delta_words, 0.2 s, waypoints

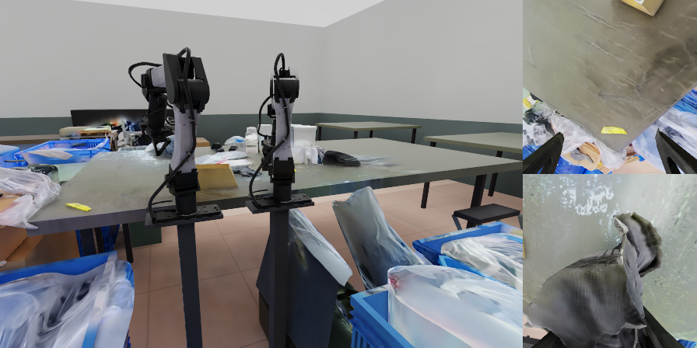R 54 260 1175, -12 99 7, 87 7 49, 55. L -396 150 995, -29 92 27, 63 40 -67, 92. Camera 344, 0 25 97, 100 0 0

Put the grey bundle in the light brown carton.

R left 33 up 24 away 2 tipaway 3 ccw 10 tipleft 3 close 39 L right 0 tipaway 0
